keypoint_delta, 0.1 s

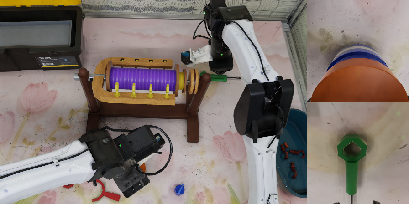R 243 782 500, 21 98 6, 1 -6 100, 30. L -31 763 168, 15 98 11, 57 1 -82, 78. Camera 843, 4 90 43, 100 -4 0

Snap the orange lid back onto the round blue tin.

R500500500500500495501500504 L504510503471500530518501463
